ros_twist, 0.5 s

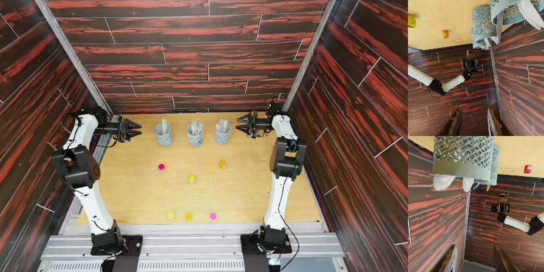R 508 -234 191, 24 95 -21, -97 22 -12, 43. L 434 243 238, 20 -92 -33, 97 15 17, 29. Camera -114 -63 881, 62 1 -78, -1 -100 -1

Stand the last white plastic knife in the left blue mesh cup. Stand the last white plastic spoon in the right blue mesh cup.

right_twist: {linear: {x: 0.000, y: 0.001, z: 0.000}, angular: {x: 0.00, y: 0.00, z: 0.00}}
right_gripper: {position: 0.043}
left_twist: {linear: {x: 0.000, y: 0.000, z: 0.000}, angular: {x: 0.00, y: 0.00, z: 0.00}}
left_gripper: {position: 0.030}
